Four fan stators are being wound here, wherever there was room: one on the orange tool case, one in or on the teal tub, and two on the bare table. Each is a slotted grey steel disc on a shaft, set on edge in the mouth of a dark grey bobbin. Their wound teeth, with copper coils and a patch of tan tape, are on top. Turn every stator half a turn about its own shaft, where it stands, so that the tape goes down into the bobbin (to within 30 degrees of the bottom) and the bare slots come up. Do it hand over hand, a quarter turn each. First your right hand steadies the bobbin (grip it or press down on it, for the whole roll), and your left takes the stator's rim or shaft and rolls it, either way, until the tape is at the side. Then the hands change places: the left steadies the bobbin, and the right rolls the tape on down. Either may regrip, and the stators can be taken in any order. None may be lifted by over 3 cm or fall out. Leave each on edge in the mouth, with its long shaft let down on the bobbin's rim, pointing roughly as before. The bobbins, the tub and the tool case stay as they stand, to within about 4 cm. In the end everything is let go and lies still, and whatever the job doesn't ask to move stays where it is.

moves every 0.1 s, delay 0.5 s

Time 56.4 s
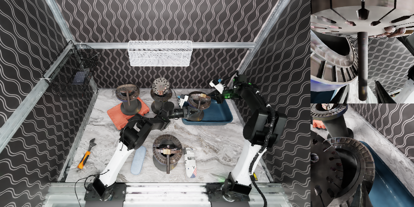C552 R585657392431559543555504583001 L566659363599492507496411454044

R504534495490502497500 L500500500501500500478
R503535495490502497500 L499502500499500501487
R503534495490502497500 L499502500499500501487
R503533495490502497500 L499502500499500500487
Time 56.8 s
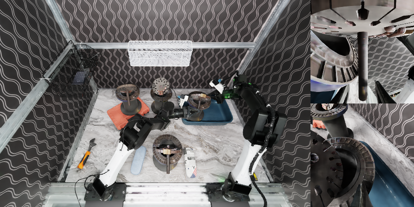C552 R585657392431559543555504583001 L566659363599492507496411454022

R503533495490502497500 L500502501499498504490
R503533495490502497500 L500502502500496507490
R503533495490502497500 L499502503501493514490
R503533495490502497500 L498502504501489520490
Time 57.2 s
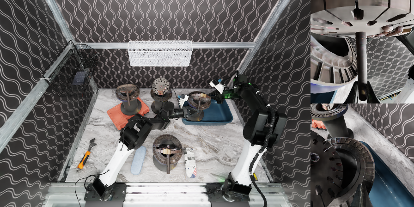C552 R585657392431558543555504583001 L566659363599492506496412452014

R502533495490502497500 L497503503503485527490
R503533495490502497500 L496505502505483530490
R502533495489502497500 L494507501507482533490
R502533494489502497500 L492508500508482534490
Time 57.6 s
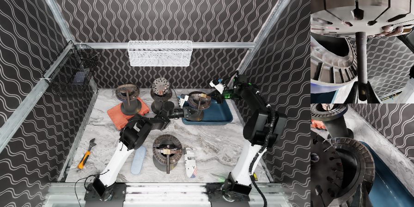C552 R585657393431558543555504583001 L566659363600495507499413450014

R503533494489502497500 L490508501508482535490
R502533494489502497500 L489508500509483535490
R502533494489502497500 L488507501509483534490
R502533494489502497500 L487507500509484533490
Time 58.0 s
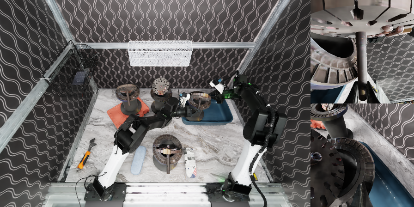C552 R586657393431558543555503583001 L567659364596518521527419448014

R502533494489502497500 L486507500509486531490
R502533494489502497500 L486505501509487529490
R502533494489502497500 L487505502508487526490
R502533494489502497500 L488504502508488525490
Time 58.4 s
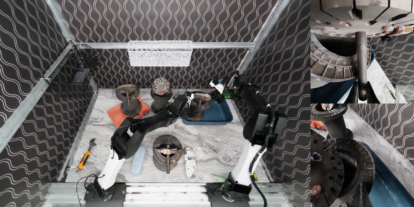C552 R586657393431558543555503583001 L567659364582543537557435449014

R502533494489502497500 L488504502508489523490
R502533494489502497500 L488504501507489522490
R502533494489502497500 L489504502507490521490
R502533494489502497500 L489505502507491520490
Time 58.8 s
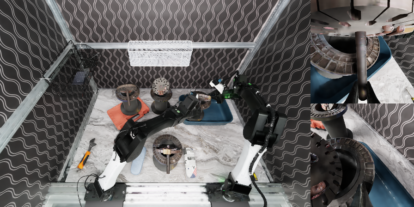C552 R586657393431558543555503583001 L566660364563559551577458453014

R502533494489502497500 L490504501506492517490
R502533494489502497500 L491504502506493515490
R503533494489502497500 L493502502505495511490
R502533494489502497500 L494501502505496509490
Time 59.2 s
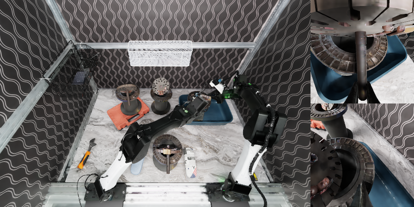C552 R586657393431558543555503583001 L565660364546566560588476459014

R502533494489502497500 L495501502504498506490
R502533494489502497500 L495500502503498505490
R502533494489502497500 L496500502502499504490
R503533494489502497500 L496500503502499503490
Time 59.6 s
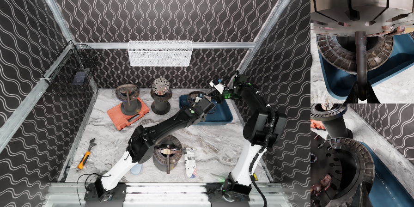C552 R586657393431558543555503583001 L565660364534568565592489463014

R503533494489502497500 L496500502502499503490
R502533494489502497500 L496500502502499503490
R503533494489502497500 L496500502502499503490
R502533494489502497500 L497500502
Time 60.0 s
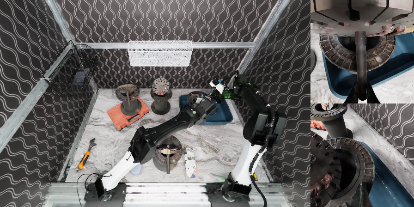C552 R586657393431558543555503583001 L565660364531568566593492464014

R502533494489502497500 L497500502
R503533494489502497500 L498500502
R502533494489502497500
R503533494489502497500
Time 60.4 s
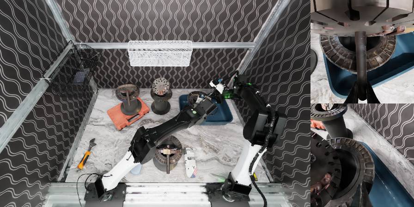C552 R586657393431558543555503583001 L564660364531568567593493464014

R503533494489502497500
R501522496492502498500 L500499500500500499534
R500512497495501499500 L500499499500500499534
R499502499498500500500 L500497497500500499526
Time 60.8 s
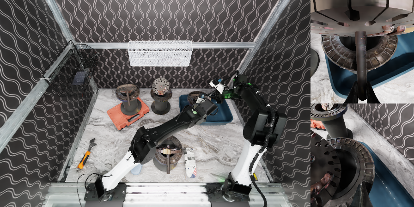C552 R585657393431558543555503583001 L564661364529568568593495464014

R497492501502499501500 L501495495
R502486498500502498500 L499489491498501496500
R506480494498505496500 L496483487496501495500
R518473480492515488505 L495475486491503488500
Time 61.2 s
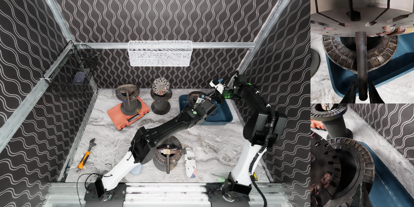C552 R585657393431558543555503583001 L564660364528567569594497465046

R528465468489524481505 L496460487488504480500
R528463454487531475515 L496455492483504472500
R525468444486535473514 L495456500479503467500
R509482445486537475522 L497466505475502464491
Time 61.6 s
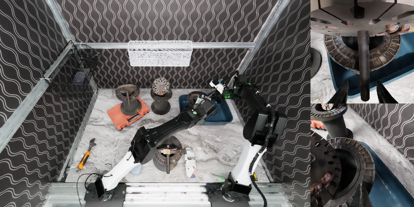C552 R586657392432559543556504583001 L562663364526569568594499465048

R494494450487538478515 L500475503473504463491
R478500463493539484521 L506477499472506462478
R472500474500542488514 L510473496472508460483
R469496485511545492507 L511465497473509459476
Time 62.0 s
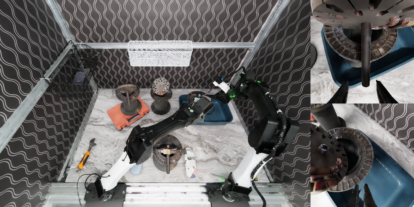C552 R593648380459577548575499566015 L560657362538572558592480465048

R468491494521548495500 L508460498474509459485
R469489501531549499500 L506459500477510460492
R470487506538549502500 L504462502479511461500
R476492510542545501500 L506467503484512465500
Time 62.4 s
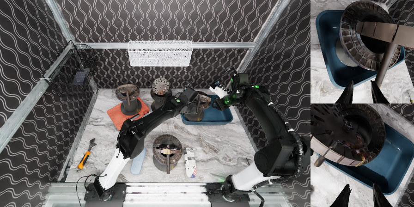C552 R584648363491590543590489542043 L556659368556572540582448478023

R480495513543541500500 L509472505489512469500
R490499515538533497500 L514481503494511475500
R496504516532527495500 L516496501496509481500
R502502514525519495500 L514501497496508487500
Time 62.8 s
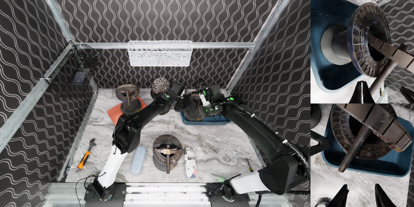C552 R568653356517582554597476506043 L554658373578558523561421494002

R503497512520514496500 L510499496497507490500
R501491510515509498500 L507493494499506492500
R500489508512506500500 L505489494500505493500
R499491506509504500500 L504489493500505494500
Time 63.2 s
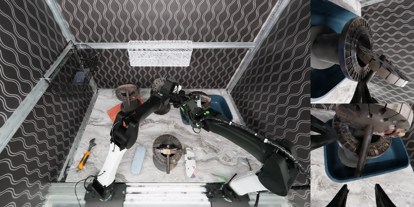C552 R561657356539562568592473472043 L556653377590540516541409497002

R498492506508503501500 L503491493499505495500
R497493505507502500500 L502492492498505496500
R497494505506502500500 L502493492498505496500
R498496504504502500500 L502493493499505496500
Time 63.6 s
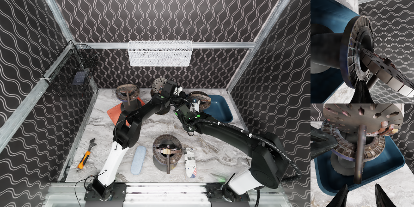C552 R563659358548553570588472461043 L558655378592536515537407498002

R499497503503501500500 L501495495499503497500
R499498502 L500497497
R499497501
L499498500
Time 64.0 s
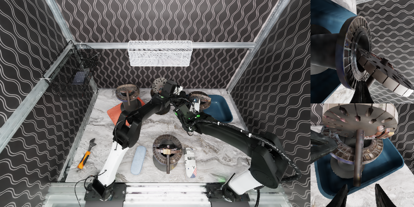C552 R563657359549550572587474458043 L558654377593535513535407498002

L499498501
L499498501
L499498501
L499498501
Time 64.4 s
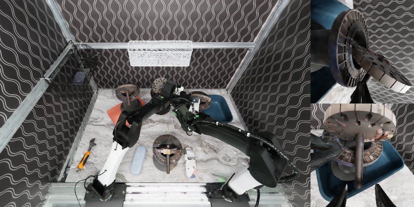C552 R562657360550548572587475456043 L559653376594533510533406498002

L499498501
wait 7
R500501502 L501501503
R501503504 L503503505
R503506507500501501500 L504506507
R505509510 L505510508
R505512511500502501500 L504520507499500501500
R506515510 L502531505497500503500
R504516508 L500544503493499506500
R503515507 L498553501490499509500
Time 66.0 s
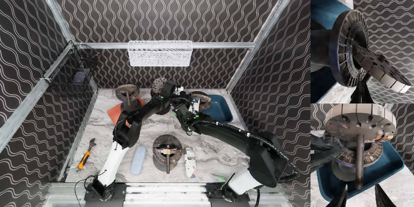C552 R562656360550547573587475457043 L559653377594532510533405497002

R502512506 L496560499488498511500
R501511505 L494566497486498512500
R500511503 L495562496487499511500
R500511503 L495561496487499511500
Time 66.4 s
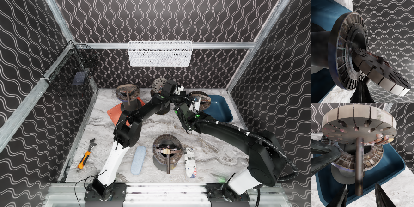C552 R564657362551547573586476455043 L559655377594533510533406498002

R501511503 L495561496487499511500
R501510502 L495561496487499511500
R501506501 L495561496487499511500
R500502501 L495561496487499511500
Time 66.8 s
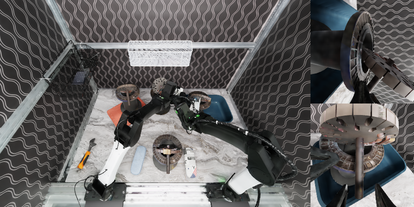C552 R564658363550546573586477455043 L559657378593534510534406500002

L495560496487498511500
L495560496487498511500
L495560496487498511500
L495560496487498511500
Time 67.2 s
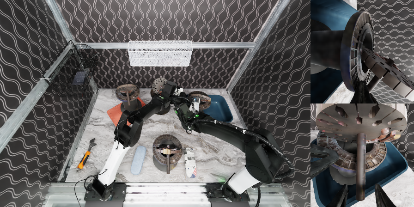C552 R564660363551548572586476455043 L559657378594534510534406500002

R500500500500501499460 L495560496487498511500
R500500500500501499460 L495560496487498511500
R500499500500500499480 L495560496487498511500
R500499500500500499487 L495560496487498511500
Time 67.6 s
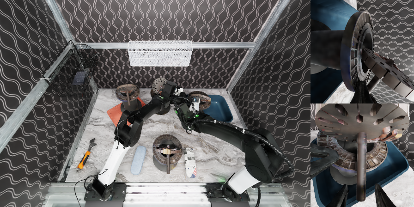C552 R564660363550548572586476455043 L559657378594534509534406500002

R500499500500500499487 L495560496487498511500
R500499500500500499487 L495560496487498511500
R499496501501498503490 L495560496487498511500
R498494502503496506490 L495560496487498511500
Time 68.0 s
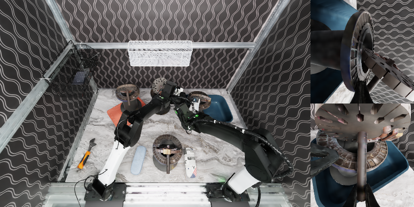C552 R564661363551548572586476455013 L559657378594534509534406500001

R496491503505492513490 L495560496487498511500
R495488504507488519490 L495560496487498511500
R493486505509485524490 L495560496487498511500
R492486505511484527490 L494560496487498512500
R491486505512483529490 L495560496487498512500
R490486505513483530490 L495560496487498511500
R489485505513483531490 L495559496488498511500
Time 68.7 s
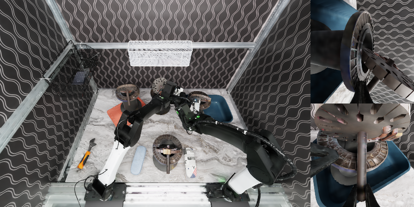C552 R564661363545549574589481459013 L559657378594534509534406500001

R488485505513483531490 L495559496488498511500
R488484504513482532490 L494560495487498512500
R488484504514482532490 L494560495487498512500
R488483504514482533490 L494560495487498512500
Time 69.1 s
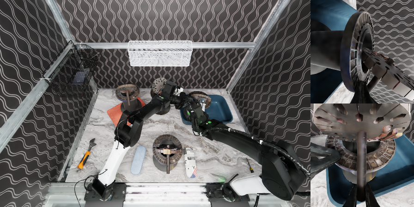C552 R565661363522552582596504472013 L559657378594534510534406499001

R488482503514482533490 L495560495487498511500
R489482502514482532490 L495559495487498511500
R490482501514482531490 L495559494487499511500
R490481500514482530490 L495560494486499512500
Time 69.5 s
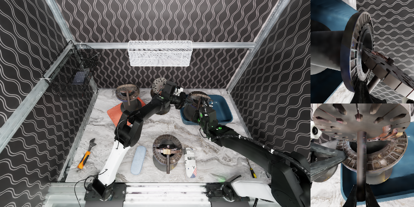C552 R564660364496548588594531487013 L559657378594534510534406499001

R491481500514483529490 L495561494486499512500
R492481499514483528490 L495559494487499511500
R493481497513484527490 L495559493487499511500
R494482496513484525490 L495559493487499511500
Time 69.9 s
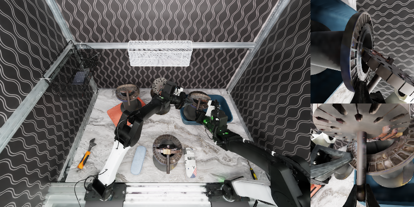C552 R564660364471536589582557504014 L559657378594534510534406499001

R494483494512485523490 L495560493487499511500
R495486494511487521490 L495560492486499511500
R496489493509489518490 L495560492486499512500
R497491493507491514490 L495561491486499512500
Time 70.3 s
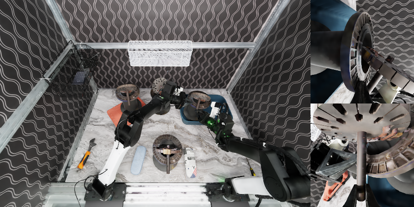C552 R563660365452517586563576519014 L559657379594533511534406499001

R498494493504493510490 L495560492486499512500
R498494493503495506490 L495559492486499511500
R498494494502496505490 L495559492487499511500
R498493494501497504490 L495559492487499511500
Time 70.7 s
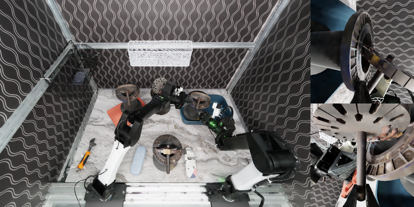C552 R563659366442500581543585531014 L559657379594533511534406499001

R499493495501497504490 L495560492486499511500
R499493495500497503490 L495560492486499512500
R499493495500497503490 L495560492486499512500
R499494495501498503490 L495559492486499512500
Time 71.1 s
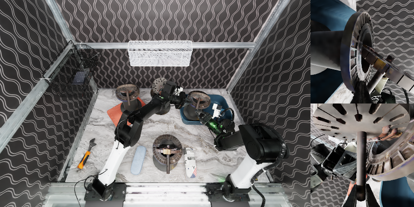C552 R562660366439494579537586535014 L559657379594533511534406499001

R499495496 L495559492486499511500
R499495497 L495559492486499512500
R499496497 L495559492486499512500
R499497497 L495559492486499512500
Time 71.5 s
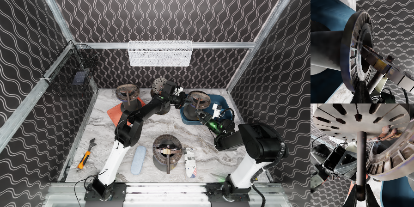C552 R562659366439493579536587535014 L559657379594533511534406499001

R499497498 L495559492486499512500
R499497498 L495559493487499512500
R499497499 L495559493487499512500
R500497499 L495559493487499512500
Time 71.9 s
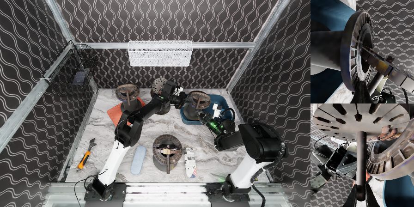C552 R562659365438492578533588534014 L559657379594533511533406499001

R500497499502500499535 L497542494490499508500
R500497498502500499535 L499525495494500505500
R501496496502500498526 L501509496498501502500
R504495496503500498500 L502493497501502499500
R506498490501499497500 L499488492501502503500
R507503485499498495500 L496483488501501506500
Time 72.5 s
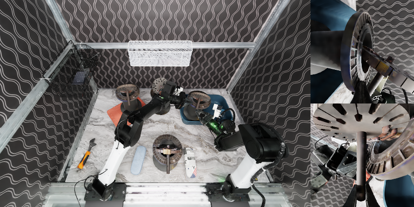C552 R562659365438492578532588534022 L559657379594533511533406499001

R498508477497494491500 L490478472505501515500
R488513474495490488500 L484473457508502523500
R475515471493485484500 L478469440516505531517
R468517469493481482500 L475469425521510537517
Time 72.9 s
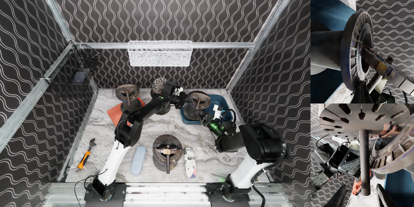C552 R563659363438492578532588535047 L559657379594533511534406499001

R463516468493479481491 L469474420526515541524
R462518468493478481491 L463483422528518543516
R464517471492479482480 L458488427529521543522
R467512474493480482484 L457489430530524542515
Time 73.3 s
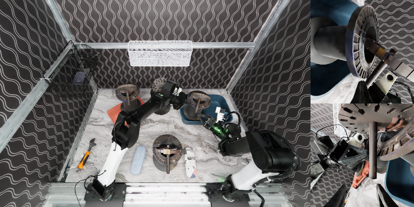C552 R562657354432497573537585538047 L554653371585550513551414496009

R469508473494481483478 L459485432531528540508
R471506471495482483485 L462481432531531537500
R473505468495482483488 L464478434530534534500
R475502467496483483495 L465477437530535532500
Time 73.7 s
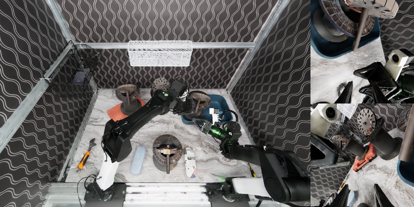C552 R551656344418508557541578548032 L548644346564575517575444465040

R476500464497482483500 L465478442528537531500
R477499461498482483500 L465480446527537530500
R480502462498483484500 L463486455525535530500
R483505463498484484500 L463490463523532530500
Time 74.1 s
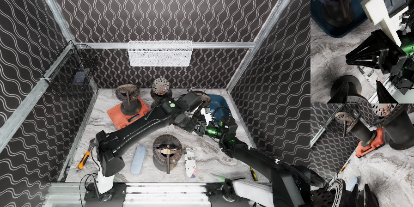C552 R541653337411520541542571557005 L541639322541588523570486430047

R488509469498487485500 L464496477519526528500
R491510474498489487500 L466500487516520526500
R496509481498492490500 L472501496512513520500
R497507486498494492500 L478499498509509515500
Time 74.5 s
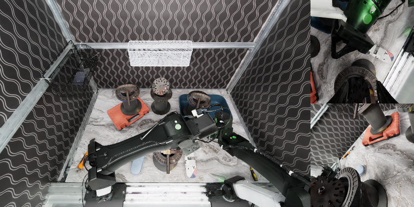C552 R532649326408531524539564567001 L534635302527591533536522409047

R499504492499497494500 L485496499506506508500
R499503494499498495500 L490495499504504505500
R500502497499499496500 L492495499503502502500
R500501497499499496500 L494493499
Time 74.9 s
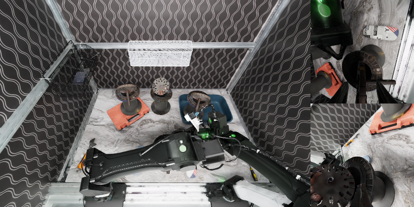C552 R528651319409540513536560572001 L526636295512590542505541409047

R500500497498499496500 L494493498
R500500497498498496500 L495492498
R500501497498499497500 L495493498
R501504497498499498500 L496495499
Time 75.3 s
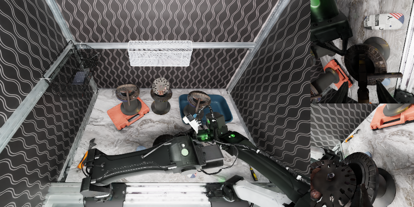C552 R528652317410542511536559572001 L524637295508589544499545411047

R501506497497500498500 L498497500
R501504499
R500502499
hold
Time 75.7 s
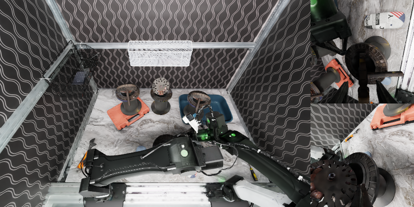C552 R527651317410543511536558573001 L523636295508589546498546411047

hold
hold
hold
hold
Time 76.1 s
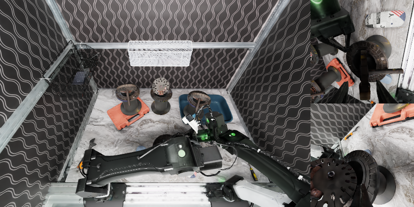C552 R528652316411545509538559571001 L522635295508588546498546411047

hold
hold
hold
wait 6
R498502501 L502504501
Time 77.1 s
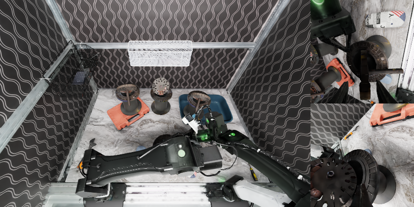C552 R528652316411545509538559571001 L522635295508588546498546411047

R496505500 L503506502
R495510500 L504510504
R496516500 L505515506500500500500
R499523499498501498500 L504519508
R502527499496501497500 L503519508
R505529497494502495500 L502515509
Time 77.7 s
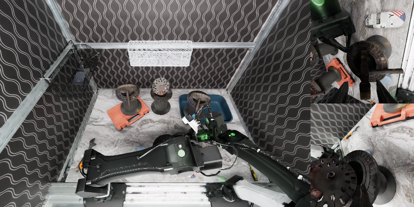C552 R527652316411544509537559572001 L522635295509588546498547412047

R507531496492502493500 L501512508
R508531495491503492500 L500507506
R509533493489503491500 L499503505
R509531493490503492505 L497500504
